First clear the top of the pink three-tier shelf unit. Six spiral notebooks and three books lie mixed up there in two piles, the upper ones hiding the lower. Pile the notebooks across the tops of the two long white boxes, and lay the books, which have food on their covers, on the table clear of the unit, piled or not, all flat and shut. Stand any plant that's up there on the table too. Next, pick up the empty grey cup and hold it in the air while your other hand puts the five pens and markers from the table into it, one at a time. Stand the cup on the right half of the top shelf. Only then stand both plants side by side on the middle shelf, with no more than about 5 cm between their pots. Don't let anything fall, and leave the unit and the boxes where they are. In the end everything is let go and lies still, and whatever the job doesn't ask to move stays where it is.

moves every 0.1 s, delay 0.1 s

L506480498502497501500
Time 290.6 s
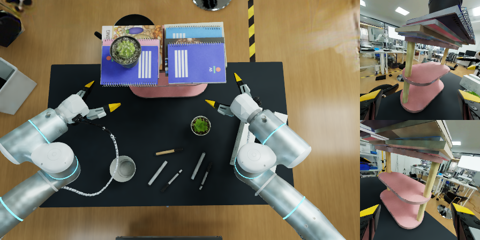C579 R539739330440530574573482566140e623693182 L430739324565535567575483436140e339683183

L512460496503494502500
L522446493505495502500
L526444492505495502500
L525445491505495502500
L526445491505496502500
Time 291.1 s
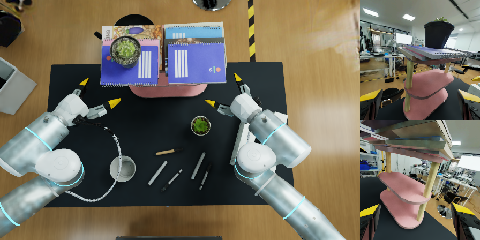C579 R539739330440530574573482566140e623693182 L433720323554534577584489446140e342672185

L527446495505495502500
L528447498505495503500
L533449502505495503500
L533450507505495503500
L536451510505495503500
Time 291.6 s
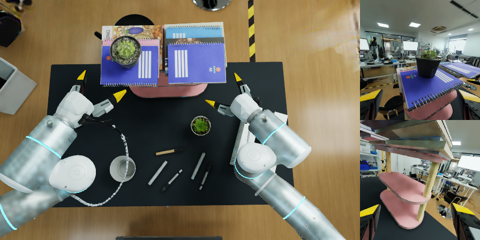C579 R539739330440530574573482566140e623693182 L441695323542530586590496457140e352652191

L535451513506495503500
L526470508504498502500
L514488503
L502498501
hold
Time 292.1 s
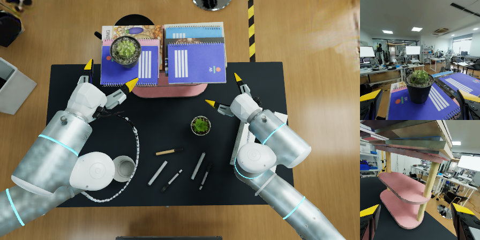C579 R539739330440530574573482566140e623693182 L451681326537526589593500462140e365638199

hold
L503506513e502510511
L510522537e511529534
L521535554e521545551
L525537547e523540546
L520523524e516522526
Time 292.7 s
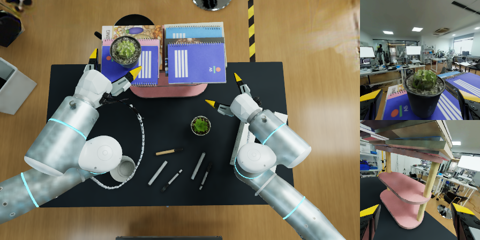C579 R539739330440530574573482566140e623693182 L454688339536525590593501463140e368647208

L510510507
L502503501
L500501501
hold
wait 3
L500501500500500500460
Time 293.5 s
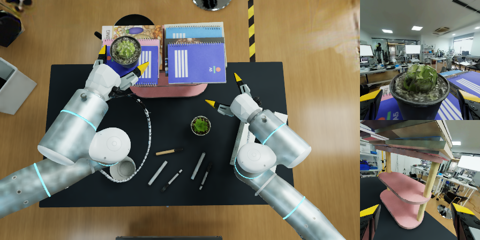C579 R539739330440530574573482566140e623693182 L458692343536526590593500462140e372652214

L500500500500500500460
L500500500500500500460
L500499500500500500460
L497484492500500500460
L494470485500500500460
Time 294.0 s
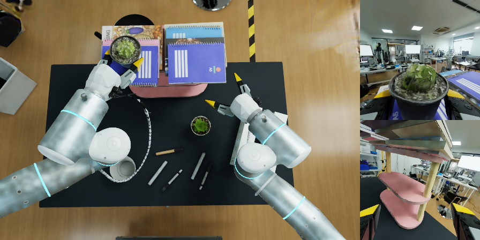C579 R539739330440530574573482566140e623693182 L458692343536526589593500462093e371651213

L489462473501500500460
L485462465502500499460
L482466460
L481468460
L481468460
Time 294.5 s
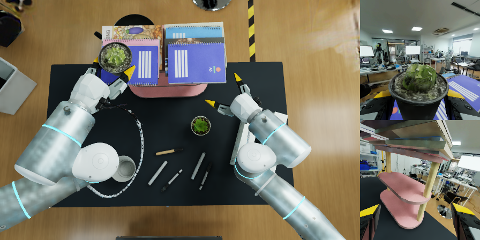C579 R539739330440530574573482566140e623693182 L453679330537526589593500462093e366638201

L482468460
L488477474
L494487489
L499496497
L501498498
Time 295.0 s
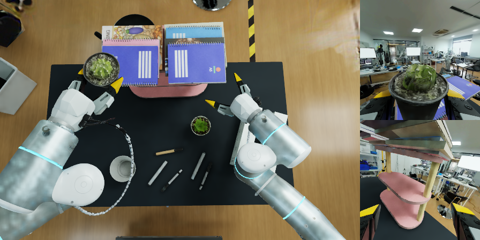C579 R539739330440530574573482566140e623693182 L447670318536526590593500462093e362630187

L501498499
L501498499
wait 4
L495501501e498500497
L482504505e490508494
L460512511500499502490e478520490
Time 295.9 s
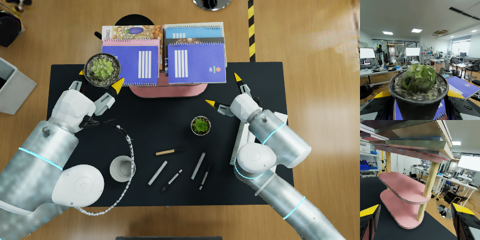C579 R539739330440530574573482566140e623693182 L447670318538525589592500461093e360632186

L440520516e468534485
L428532517500499500490e461546481
L417548517500499501490e458558477
L410569514499499501490e459569474
L415588508497500500490e463578472
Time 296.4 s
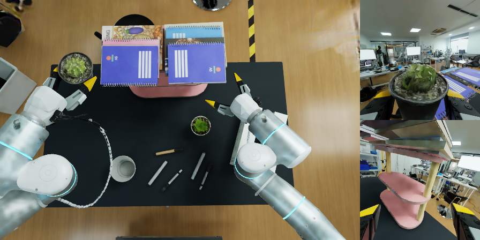C579 R539739330440530574573482566140e623693182 L420684324539525588591505458093e345652178

L423609501496500499490e469586470
L444618493497502497490e478591469
L462633485497505498490e487594469
L481639477496506497490e497591469
L499636471496506497490e505585471
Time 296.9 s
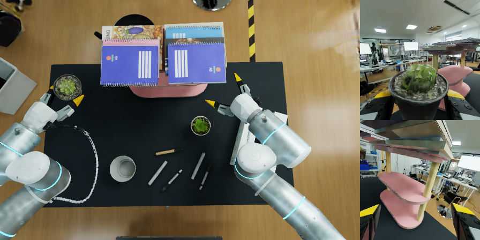C579 R539739330440530574573482566140e623693182 L396735323547526584586506450093e334693165

L517626467497507497490e512578474
L531609467498507496490e516567478
L534590469498506496490e517555482
L531565474499505497490e515540486
L520540483499503499490e510524492
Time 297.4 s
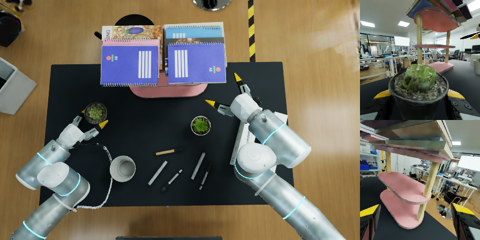C579 R539739330440530574573482566140e623693182 L408785309559524577579501439093e339726155

L508519492e504510497
L502506498
L501502500
L502502500
L502502500
L502502500
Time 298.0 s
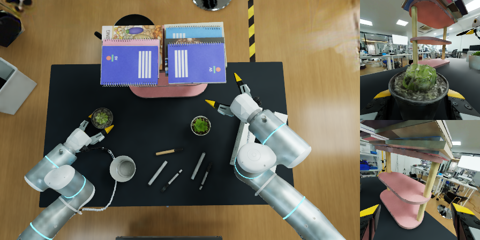C579 R539739330440530574573482566140e623693182 L411792306560524576578500438093e341731153

hold
hold
hold
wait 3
L500500500500500500529
L500499500500500500529
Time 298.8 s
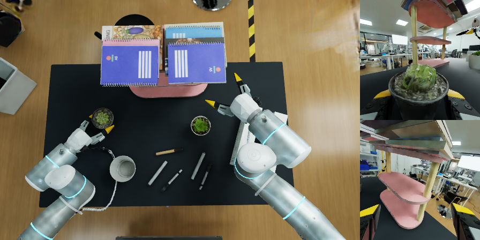C579 R539739330440530574573482566140e623693182 L412792306560524576578500438095e342731153

L500499500500500500524
L499500500500500500505
L491491488
L482482477
L474477471
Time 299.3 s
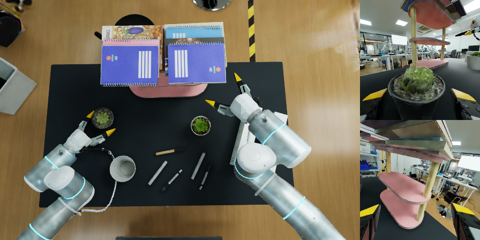C579 R539739330440530574573482566140e623693182 L411790304561524576578500437120e340729151

L473477470
L473477469
L473476469
L482485480
L491494491
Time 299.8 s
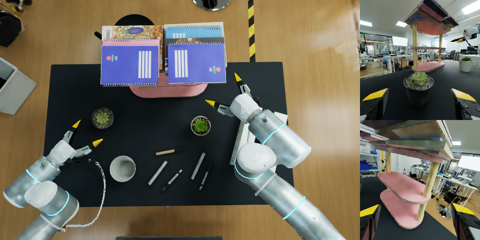C579 R539739330440530574573482566140e623693182 L400780291561524576578500437120e335717136

L499499497
hold
hold
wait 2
R495492493505500494460
R491483485510501488460
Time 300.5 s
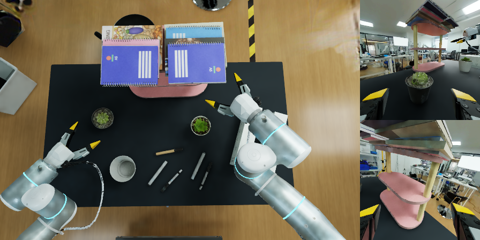C579 R540739330441530575573480566133e623693182 L399779290560524576578500438120e335715133

R483480479512500486463
R482481478512499486482
R483481479512499486493
R483481479512499486500
R483482479512499486500
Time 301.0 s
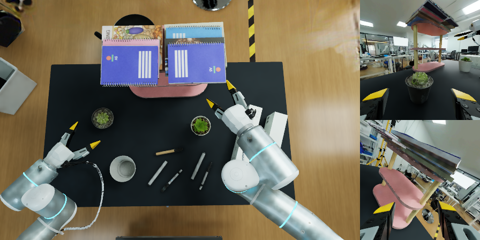C579 R535728322450527582565449556090e623692183 L399779290560524576578500438120e335715133

R483482479511500485500
R483482479511500485500
R480481479512499485500
R483483481512499486500
R483483483511499486500
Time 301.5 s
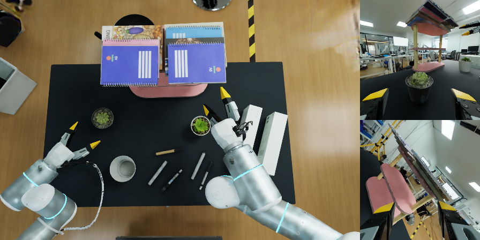C579 R529717312457520588548422541090e619685189 L399779290560524576578500438120e335715133

R485484491511500485500
R484484498512499485500
R486485509512499485500
R492486517512501485500
R492485523513501485500
